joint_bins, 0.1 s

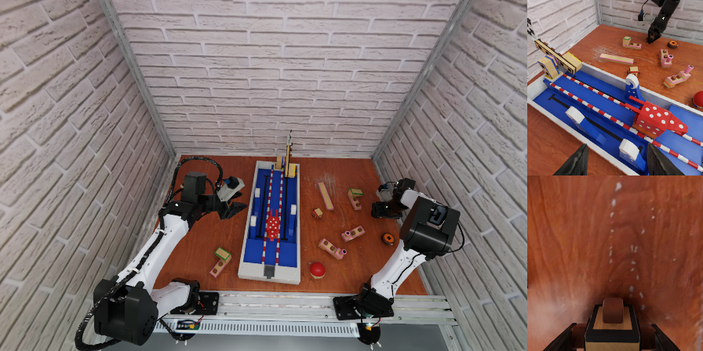R joints -32 113 74 -36 -6 -26, 370 -482 18, 25 -1 -97, -2 -100 1, 57. L joints -10 66 53 -26 46 31, 288 130 244, 39 -80 -45, -90 -44 0, 51. Camera -118 50 890, 63 1 -78, 2 -100 1

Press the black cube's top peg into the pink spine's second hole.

130 138 144 110 133 130 45 128 128 128 128 128 128 144
